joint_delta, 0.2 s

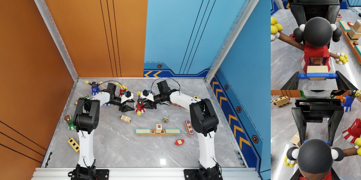R joints 23 125 91 -24 -54 -52, 409 14 98, -2 87 -50, 100 2 -1, 40. L joints -10 124 84 -32 65 69, 410 78 85, -2 -91 -41, -100 2 1, 63. Camera -122 63 883, 64 0 -77, 0 -100 0

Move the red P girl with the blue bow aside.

R500500500500500500460 L494501500511498487459
